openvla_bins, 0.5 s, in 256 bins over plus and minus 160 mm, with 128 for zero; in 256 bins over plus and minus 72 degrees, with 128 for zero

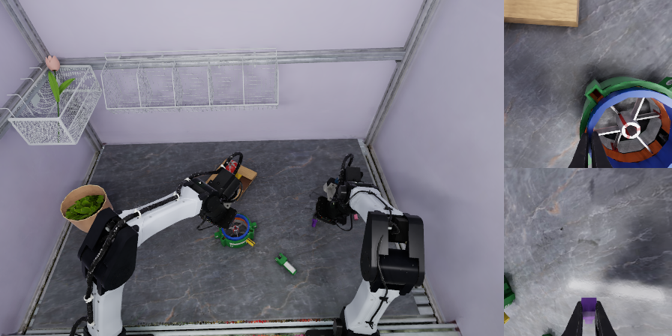R 218 163 952, -38 37 85, 90 36 24, 13. L -93 170 928, 11 41 91, 89 37 -27, 6. Camera 888, -1 -63 -78

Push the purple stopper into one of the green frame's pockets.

30 129 85 191 80 91 0 128 128 128 128 128 128 0
